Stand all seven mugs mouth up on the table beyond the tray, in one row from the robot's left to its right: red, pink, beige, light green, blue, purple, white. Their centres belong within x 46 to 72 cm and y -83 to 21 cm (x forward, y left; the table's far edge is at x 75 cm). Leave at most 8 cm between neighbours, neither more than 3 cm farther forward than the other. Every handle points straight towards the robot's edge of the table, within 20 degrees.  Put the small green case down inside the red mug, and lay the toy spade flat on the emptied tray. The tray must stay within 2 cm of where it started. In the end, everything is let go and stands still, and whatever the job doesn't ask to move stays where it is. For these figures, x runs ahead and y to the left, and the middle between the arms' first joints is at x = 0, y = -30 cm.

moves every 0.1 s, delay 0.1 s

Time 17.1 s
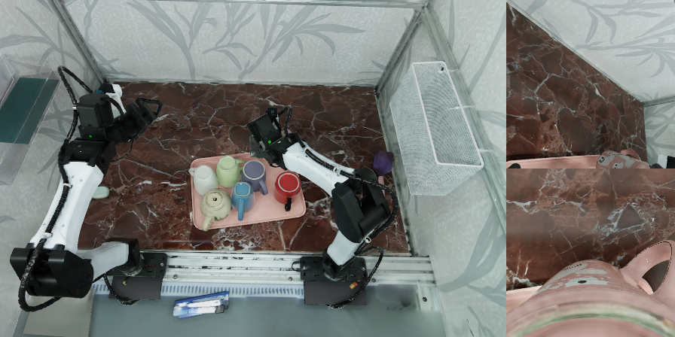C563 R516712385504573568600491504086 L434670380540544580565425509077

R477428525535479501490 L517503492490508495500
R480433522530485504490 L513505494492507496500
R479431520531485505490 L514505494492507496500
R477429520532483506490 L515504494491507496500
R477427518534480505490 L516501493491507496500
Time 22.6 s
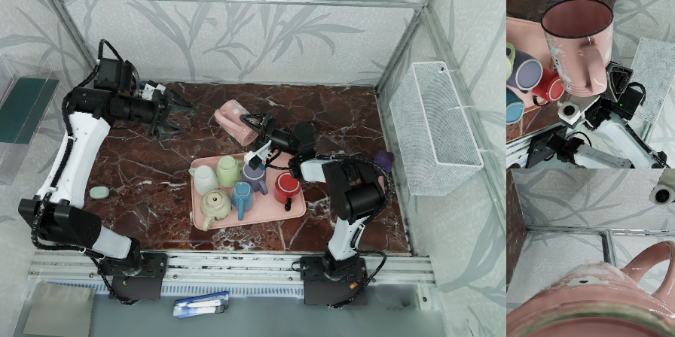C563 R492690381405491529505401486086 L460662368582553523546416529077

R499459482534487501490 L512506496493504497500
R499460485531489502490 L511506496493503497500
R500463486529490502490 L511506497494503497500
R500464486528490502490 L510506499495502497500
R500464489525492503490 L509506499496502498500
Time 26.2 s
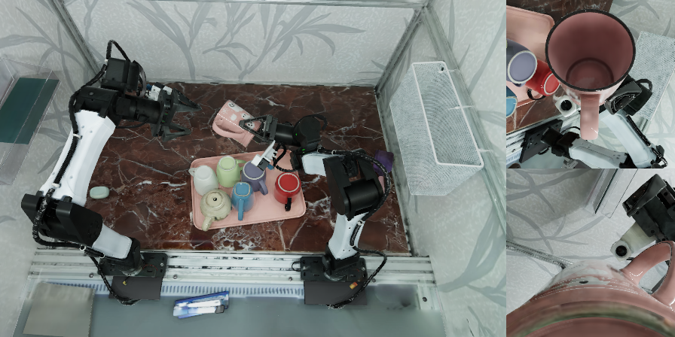C563 R491683377401488508507411455086 L463662367583552520545416531077

R501489498503500502490 L503506497497502499500
R501490498503500501490 L503505497497502499500
R501492498 L503505497497502499500
R500493498 L503506497497502499500
R500494498 L503505497497502499500
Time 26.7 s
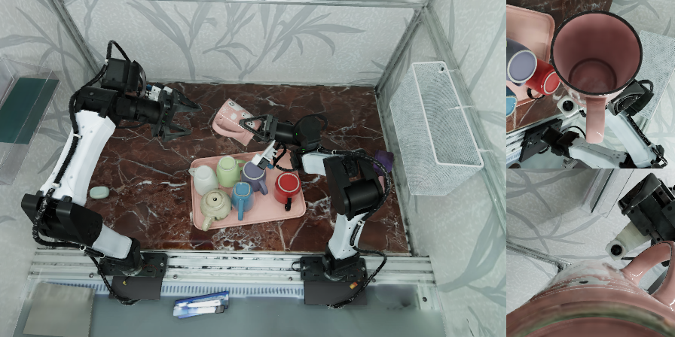C563 R491682376401487507508412454086 L463662367583552520545416531077

R501494499 L503506497497502499500
R501495499 L511504493498502500500
R501495499 L520502488500503502500
R500495499 L530509491500502502500
R500496499 L534515496
R500496499 L530519504
R501497499 L527519510501497501500
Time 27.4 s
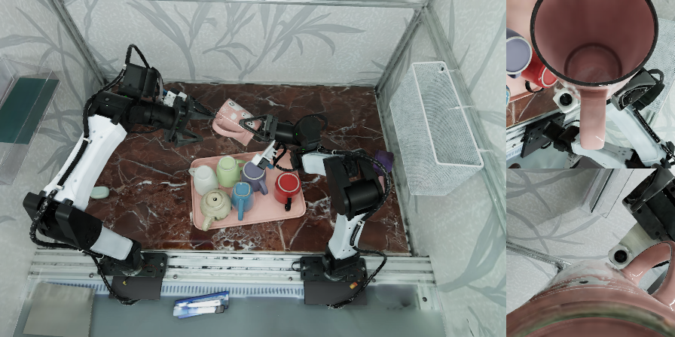C563 R491682376401487507509412454086 L474666363583554514549418530077

R501497499 L521514512502496500500
R500497499 L518513512501497500500
R500498499 L512512510500497500460
R500498499 L507510508499498501460
R501498500 L503510506499498501460
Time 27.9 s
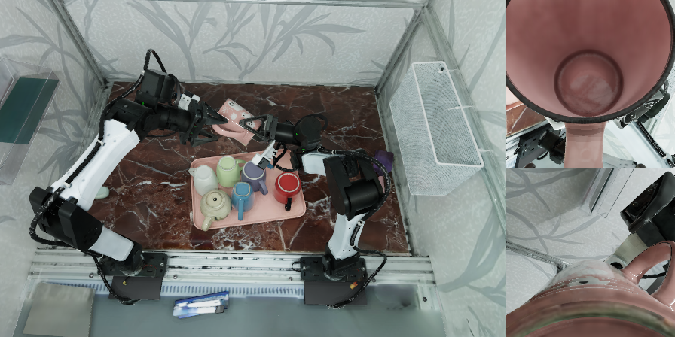C563 R491682376401487507509412454086 L480668365583553517548417528038

R501498500 L502509504499499501461
R500498500 L502509503499499501470
L502509503498499501483
L502509503498499501483
L502509503498499501483
R501499500500501500490 L503501503501500499490
L505493504504501496490
R500502500499500500514 L507486504507503494490
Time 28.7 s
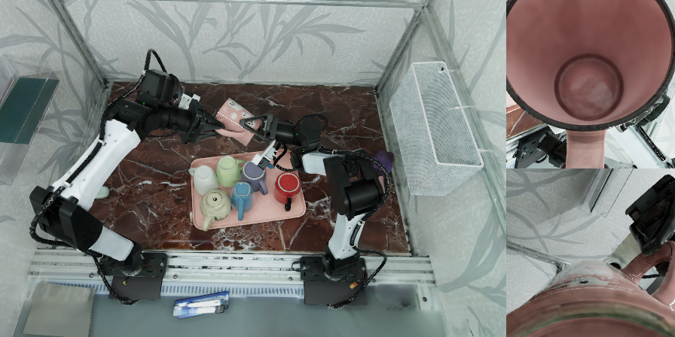C563 R492681376401486507509412454086 L481669365583553518547417528017

R500506500497500499511 L508478504510504492490
R509509499496499499511 L500483508512502496490
R518518498493499497500 L493487514515501499490
R525520496493498497500 L481494521518499504490
R530523494492498497500 L472501528521497509490
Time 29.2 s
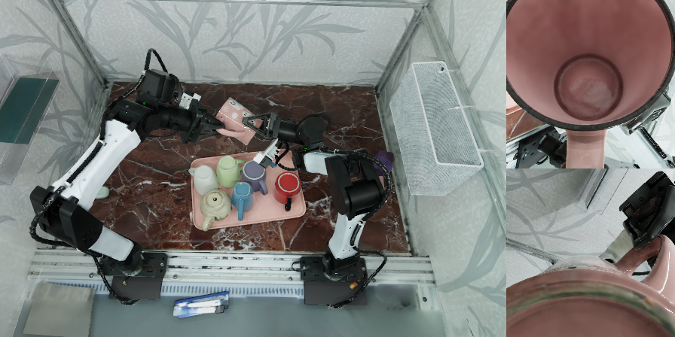C563 R496680378402485508509414450096 L480669366583553519548416524017

R523523491492497497500 L470503528520496510490
R522520490491496497500 L465508532520495513490
R524519492490497497500 L460514537520493517490
R522520493488497497500 L464511534519494515490
R519517501482498496500 L470508531520498515490
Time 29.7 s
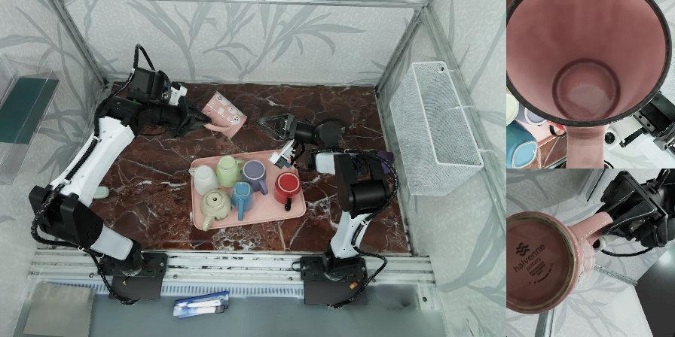C563 R507680377402485510508414449097 L467676376570563534561423517017

R516512509478499495500 L472505530521500515490
R513509512476500495500 L475501529520501513490
R508506516475500495500 L472502533521500514490
R505508518473500495500 L471502536521500515490
R503513518472500496500 L474499536521501514490
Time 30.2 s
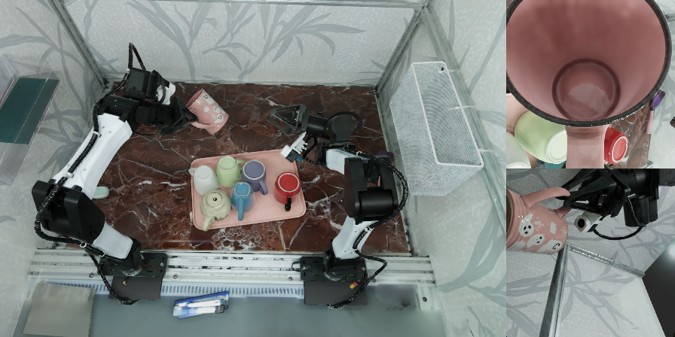C563 R513673381402488513505410457097 L457684383556572542575435511017

R502513517473500496500 L472498541522501514490
R501512516473501496500 L471497543524500515490
R500511514474501496500 L472496542523500514490
R498509512475501496500 L471496543523500516490
R497509511475501495500 L469496545524500517490
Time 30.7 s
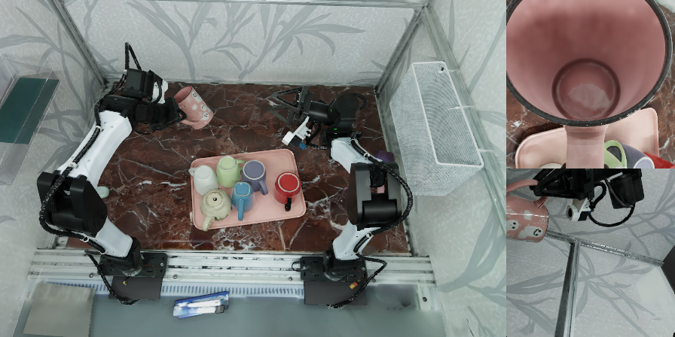C563 R514666386402493516502404471097 L446692392541576551586450505017

R497511511475502496500 L471493544523500516490
R495510510475502495500 L469495544523499518490
R492510507474502495500 L468495545523499519490
R491512506476501495500 L472493542522500517490
R488512501475501495500 L470496542521499519490
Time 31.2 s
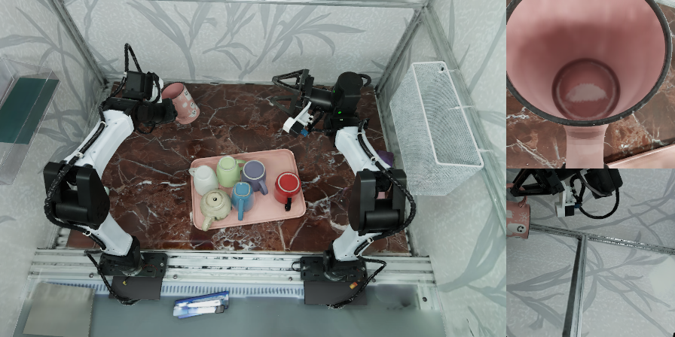C563 R513657389402498519499401483097 L436700401524577559595469501017

R486513498474501494500 L469498543521499521490
R486515497475501494500 L472494540520499519490
R484514493476500493500 L474499538519499518490
R483515491475500492500 L475503536519498517490
R484517490476500492500 L478502535519498515490
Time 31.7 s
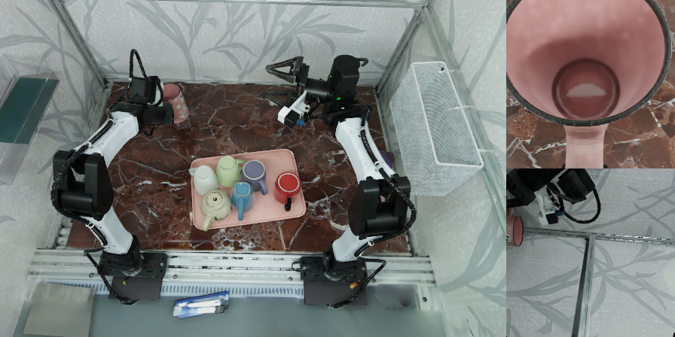C563 R508650388402504521495400497097 L429711408509577563600490498017

R480517484475500489500 L483502531517498510490
R478518479473500487500 L488499529517499506490
R473519470472500483500 L492493528517499503490
R471525465471501480500 L493489528517499502490
R480537473473501483500 L493482527517499502490
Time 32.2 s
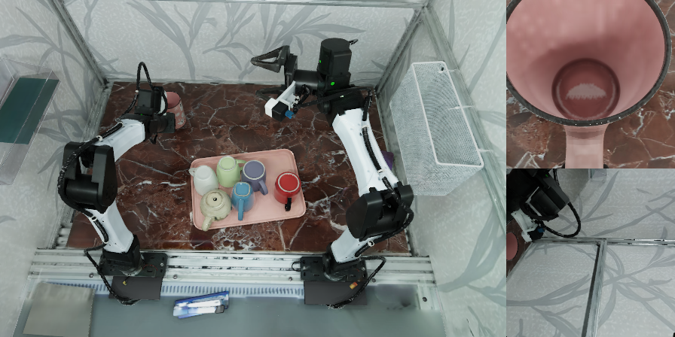C563 R499639380404517521485402509097 L426723409503577564600498498017

R483547473473502480500 L493481523514498502490
R483554472472502476500 L493483518512498501490
R484547473476501479500 L493484517510498501490
R482552470477500476500 L493488514508499501490
R485565471475502472500 L493493510506499501490
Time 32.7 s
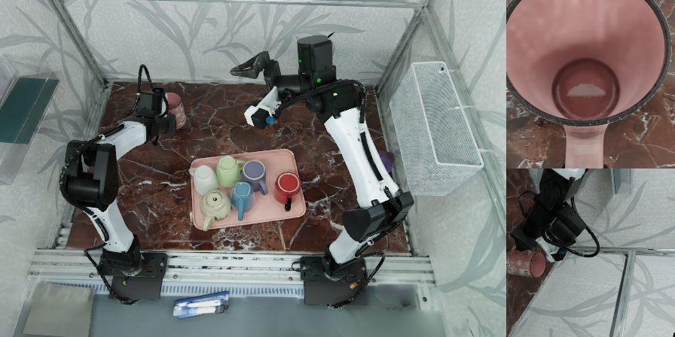C563 R492640369408534520470407522097 L426724410503576565600498497017

R488561477478501475500 L493493510506499501490
R489565475479501473500 L493497507504499502490
R492569475479502471500 L493502504502499502490
R493563479481501475500 L493502504
R493566477481501473500 L492507501500499502490
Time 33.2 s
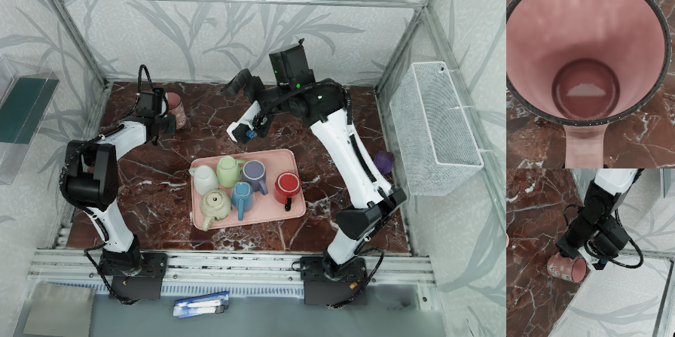C563 R485650360419556516451419532097 L426724410503576565600498497017

R495569477481502471500 L492511498498499502490
R495562478482502474500 L492511497498499502490
R496566475482501472500 L492511498498499502490
R499568475482502470500 L492511497498499502490
R500562477484501473500 L492511498498499502490
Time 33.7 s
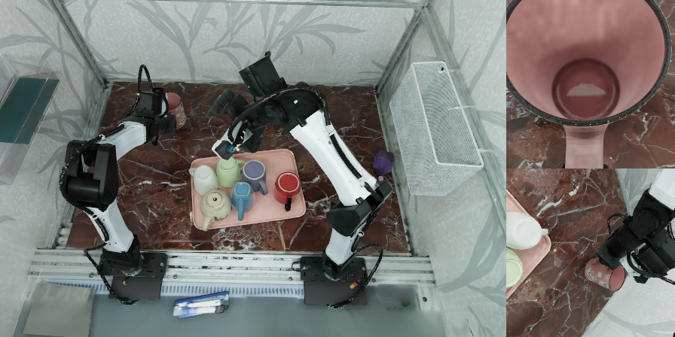C563 R481661354433573514435434538097 L426724410503575566600498497017

R500566474484501472500 L492511497498499502490
R502568473485501470500 L492511497498499502490
R503562474485500472500 L492511497498499502490
R503566472485499470500 L492511497497499502490
R505567472486500469500 L492511497497499502490
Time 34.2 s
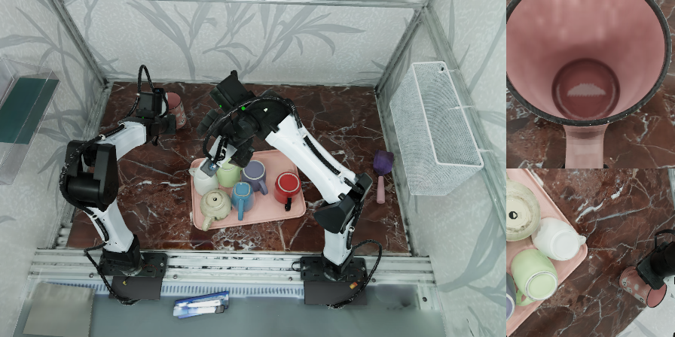C563 R477675349451586509423452542097 L426724410503575566600498497017

R506561472487499471500 L492511497497499502490
R506563469488498470500 L492511497497499502490
R508563469489498470500 L492511497497499502490
R510562469489498470500 L492511497497499502490
R511563470489498471500 L492511497497499502490
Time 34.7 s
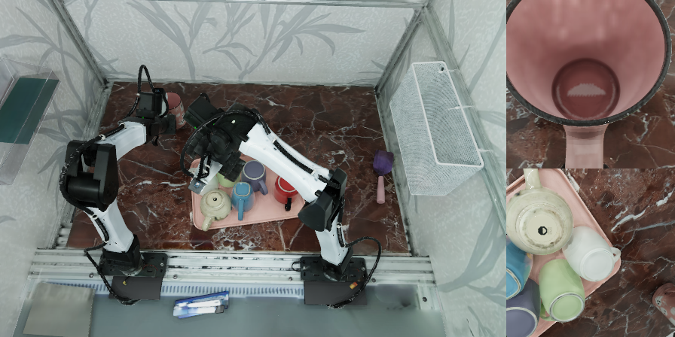C563 R472688342470595505414470541097 L426725410503575566600499497017

R514561473489499472500 L493510497497499502490
R516557475490499474500 L495509496497499501490
R519554475490499475500 L495509495497499501490
R520550476490498476500 L496508495497499501490
R520547479490499479500 L496508494497499501490
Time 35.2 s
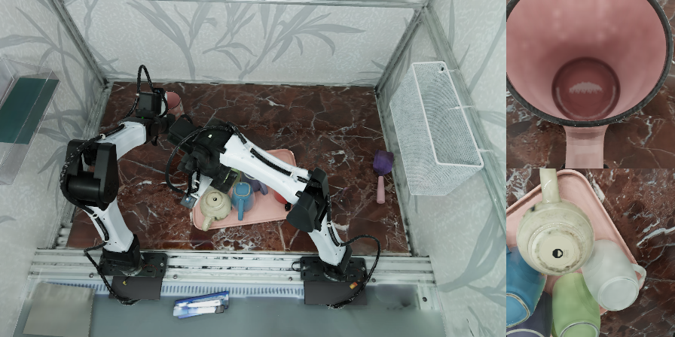C563 R470699338482598504410482541097 L426725411503575566600499497017

R520544481490499481500 L496508494497499501490
R521542482490499483500 L496508494497499501490
R519540483491499484500 L496508494497499501490
R519538483491499484500 L496508494497499501490
R519536483491499485500 L496508494497499501490
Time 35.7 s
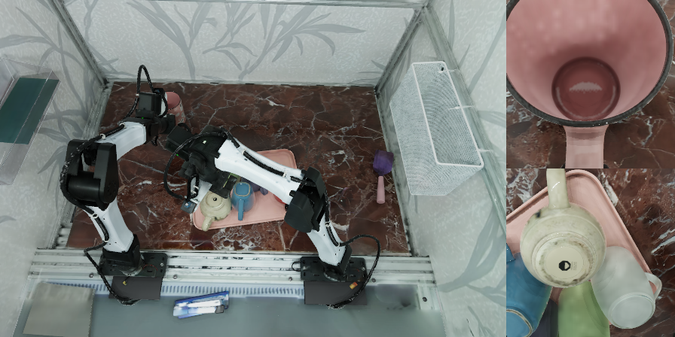C563 R471705337486599503410486541097 L426725411503575566600499497017

R519534482491498485500 L496508494496499501490
R520532481491498485500 L496508494496499501490
R520528481491498485500 L496508494496499501490
R521527481491498485500 L496507494496499501490
R522527481491499485500 L496508494496499501490
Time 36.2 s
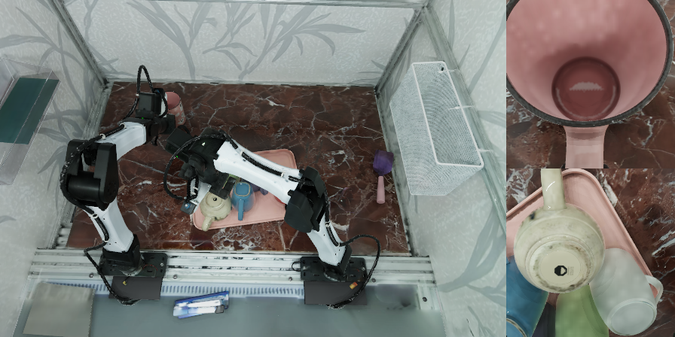C563 R470706338486599504410486541097 L425725411503575567600499497017

R522527481491499485500 L496508494496499501490
R522527481490498485500 L496507494496499501490
R522525481490498485500 L496507494496499501490
R522525480490498485500 L496507494496499501490
R522525480490498485500 L496508494496499501490
R522525480490498485500 L496507494496499501490
R522525481490498485500 L496508494496499501490
R522525480490498485500 L496507494496499501490
R521524482491498486500 L496507494496499501490
R520524482491498486500 L496507494496499501490
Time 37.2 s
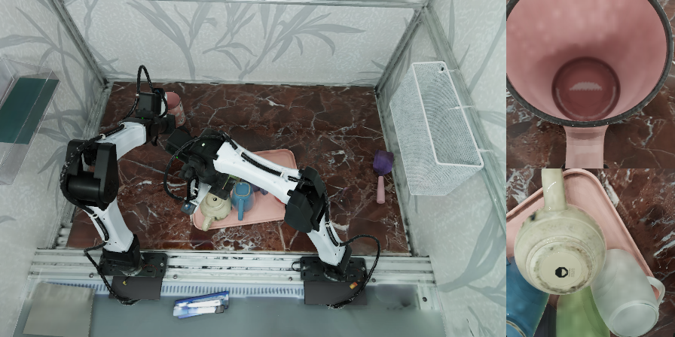C563 R470707337487599503410486541097 L425725411503575567600499497017

R520523483491498487500 L496507494496499501490
R519521483492499487500 L496507494496499501490
R519521483492499487500 L496507494497499501490
R518520484492499487500 L497507495497499501490
R518520484492499487500 L497507495497499501490
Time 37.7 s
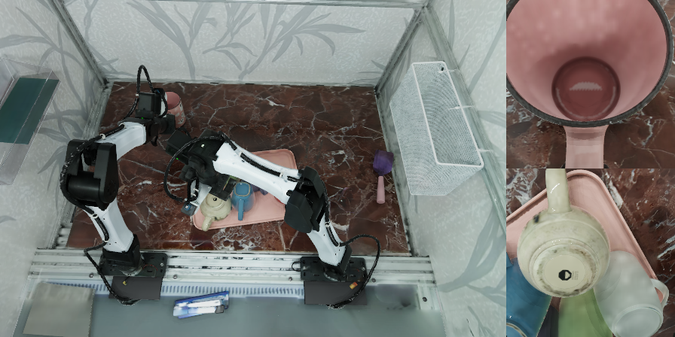C563 R470708337487599503410487541097 L425725411503575566600499497017

R519520485492499487500 L497507495497499501490
R518520485492499487500 L497507495497499501490
R518520485492499488500 L497507495497499501490
R518520485492499488500 L497507495497499501490
R518520485492499488500 L497507495497499501490
R518520485492499488500 L497506495497499501490
R518521482494497485500 L497501496497499501490
R517520480496495483500 L497496496497499501490
R515520479501492482500 L497496496497499501490
R514518481505490481500 L497497496
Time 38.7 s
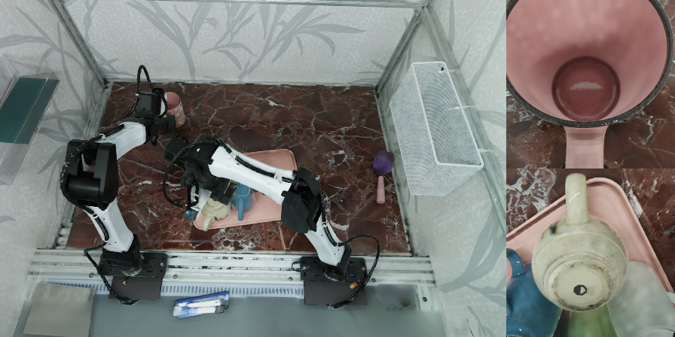C563 R472713333497600500407497538097 L425725411502575566600499497017

R516526488506491483500 L498497497
R519538494505493484500 L499497497
R520543501503496487500 L499497497
R514539506502498492500 L499496497
R508531507502498496500 L499497497
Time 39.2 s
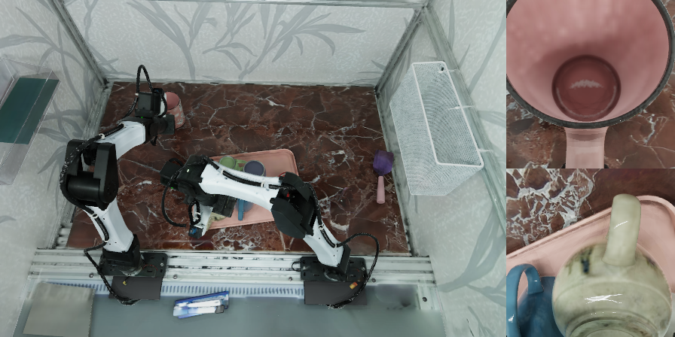C563 R476724328511599505405509531097 L425725410502576565600499497017

R507527507501498497500 L499496497
R512525505500498495500 L499496498
R516523503499498493500 L499496498
R518520501498499492500 L499496498
R519518501498499492500 L499496498
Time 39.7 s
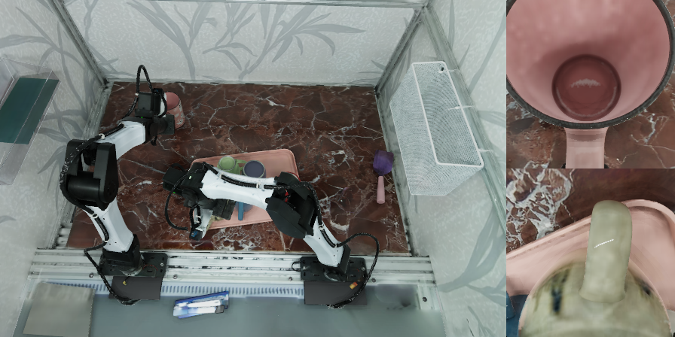C563 R473731330505600508405502530097 L425725410502576565600499497017

R520515500497499491460 L499496498499499501530
R521512499497499491460 L499496498499499501530
R521512499497499491460 L500495500500500500524
R521512500497499491490 L507485509506501498500
R521512500497499490490 L510479513509502498500
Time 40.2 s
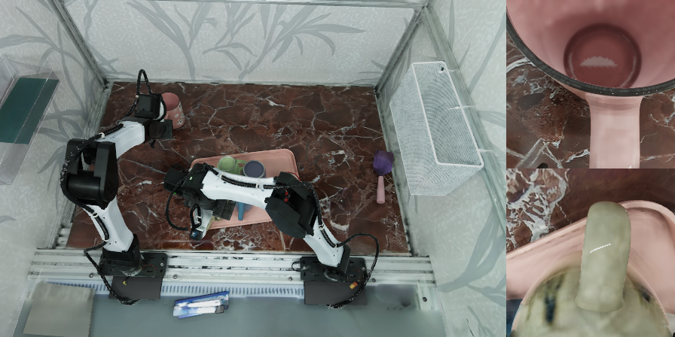C563 R473732330505600508405502530096 L422730406498582557600503500044

R521512500497499490490 L511478515510502497500
R521502500498499491490 L512473511510503497500
R520493500498499491490 L512468507510503497500
R520480500498500492490 L512460501510503497500
R519467500499500492490 L513451497512503497500
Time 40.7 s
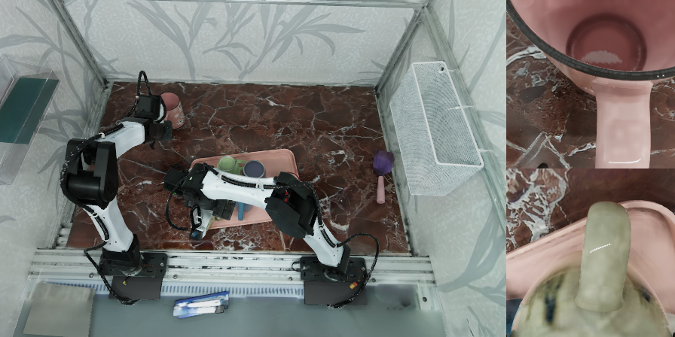C563 R474731330505600508405503530096 L421731403497584555600503500044

R516456500502501495490 L517442496512501492531
R511449499505502499490 L522440495511500488531
R509445498508505504490 L526446497509499483518
R506437496511507508490 L530452498507498480500
R504440496511506509490 L528457504508499482500
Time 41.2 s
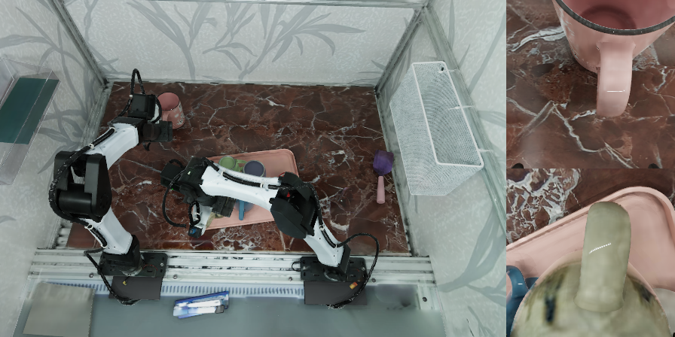C563 R474721330506599511406502533096 L422722396500585553600497505073

R501436498513508513490 L531455506509498481500
R501437501514511516490 L533451507509498479500
R504448504512510513490 L530451510511499481500
R504445508513512516490 L532449510511498480500
R505442512514514519490 L534449508510498479500
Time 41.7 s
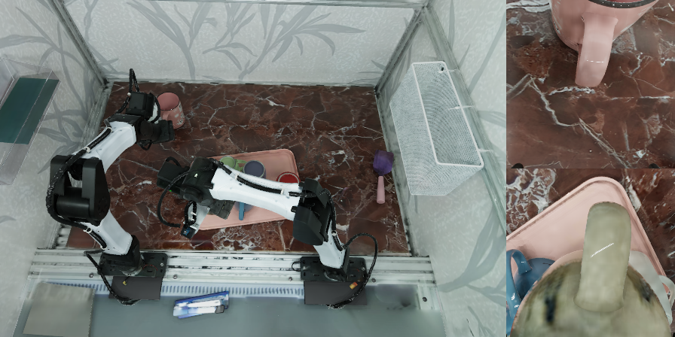C563 R472706328493597521410485541096 L426719393510587548598482512073

R508438518514516522490 L537447506508497477500
R510436523514517524490 L539444505508497476500
R510449521511514519490 L535448507509499480500
R513456528510514517490 L534450505509500481500
R517461535510514516490 L534451505508500481500
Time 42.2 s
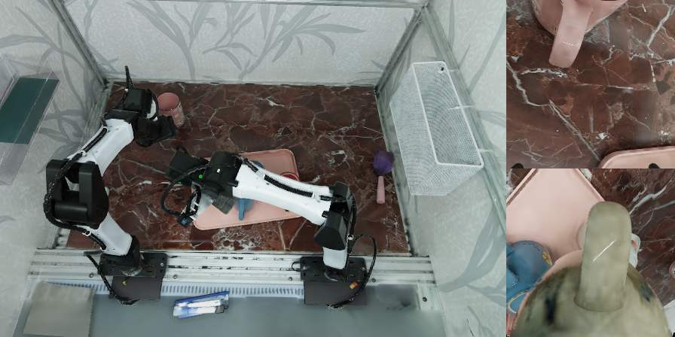C563 R474692332478592533423463552096 L431714390521587545592467522073

R520460538510515517490 L535450504509500481500
R523457541510514517490 L536448505509500481500
R523456542509512518490 L536447504509500481500
R524460543509511517490 L536447504509500481500
R517467532507507514490 L532451505510501484500
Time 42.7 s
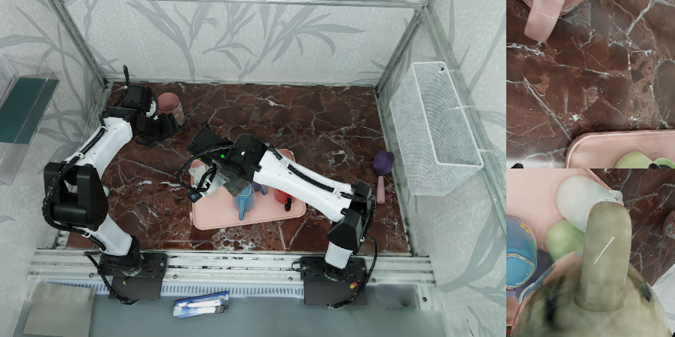C563 R483685346474587541438452563096 L436710388530586541585456530073

R515472530506503513490 L532451504509501484500
R514474531506501513490 L533449504509501483500
R519474536506501514490 L535447503509501482500
R515472530507500513490 L532450504510502484500
R512473531507498515490 L532450503509502484500
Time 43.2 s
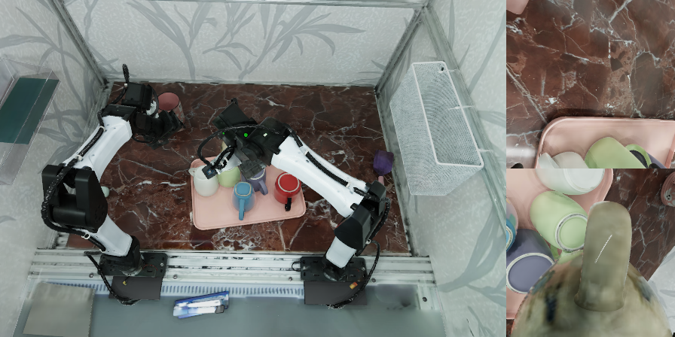C563 R493685359473586542447450569096 L441706386538584538578449536074

R510475532508495517490 L533449503509501483500
R512477537507494520490 L535447502508501482500
R508475530508495517490 L531450502509502484500
R502473533510493521490 L533447501509501483500
R495473534512490525490 L535445499508501481500
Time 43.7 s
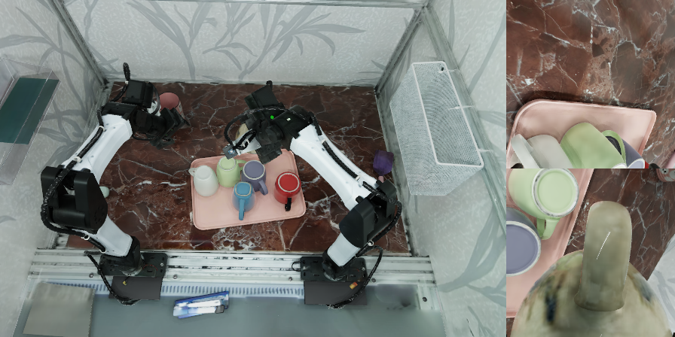C563 R502687370464584540454446571096 L445702384545582536570443543074

R493474530512490525490 L534446500508501482500
R493471534514490527490 L536444499507501480500
R487467534517489530490 L537442498505500478500
R480465532518487534490 L539440496504500476500
R477464531519487536490 L540438495503500475500
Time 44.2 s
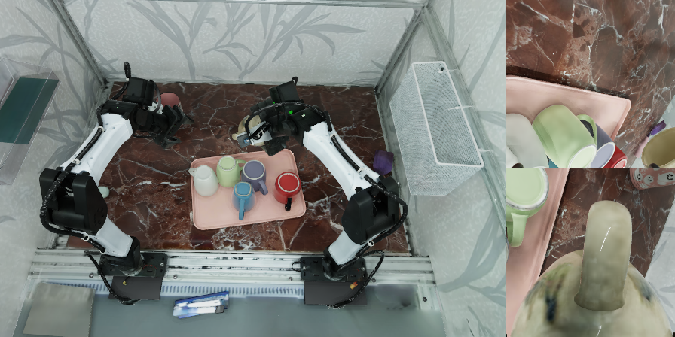C563 R504693380443573539466437569096 L452696383554577533558437552074

R476461528520488537490 L539438494502500474500
R474459526520489537490 L538438493502500474500
R475460523518490537490 L538437492501500474500
R475459520517490537490 L538436492501501474500
R479459516516491535490 L537435494502501475500
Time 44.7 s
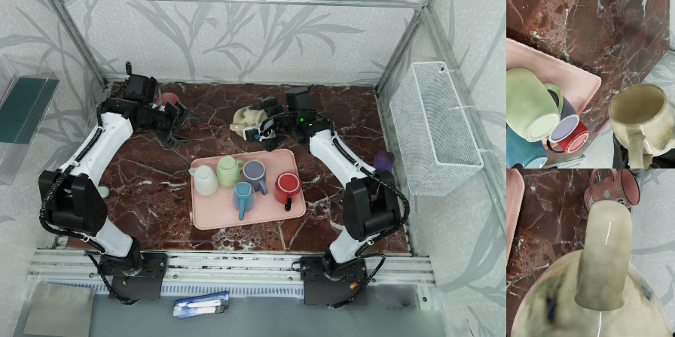C563 R500695387421547540487423563096 L459690380567569528540435565074

R483458511515491533490 L534437494503502476500
R488454509516492527490 L530441494505503479500
R491453506516493525490 L528443494506504481500
R493455503515493522490 L527444494507504482500
R495459501514494521490 L527445495508505483500
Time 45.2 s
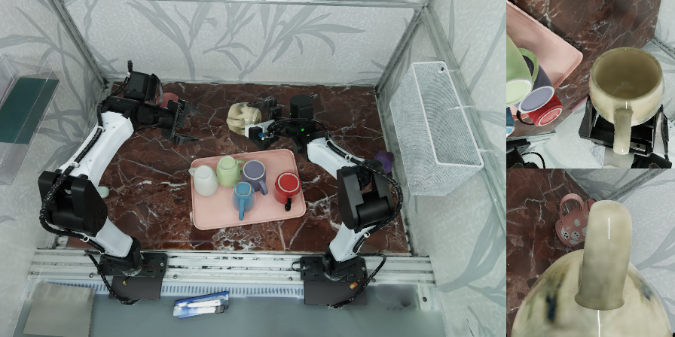C563 R496694390411524539505421561096 L463684379575561525526438574074

R497463501513495517490 L525448495510505485500
R499465500513495515490 L525451496511506486500
R500465499513495514490 L526454496512506487500
R501466499513496514490 L527456496512506488500
R500468499512496511490 L524458496512506489500
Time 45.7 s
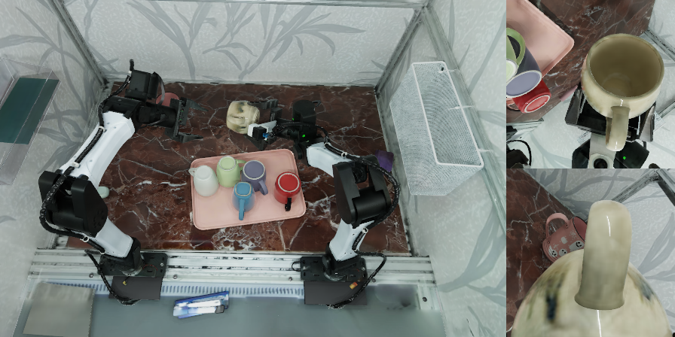C563 R496693390408512537514422561096 L467682379578557524521439577074

R500468499512497509490 L520460496512506490500
R500468499512497507490 L517461496512506491500
R501469500512498506490 L517462496512506491500
R501471499512498505490 L517461496512506491500
R501472500512498505490 L516462495512506491500
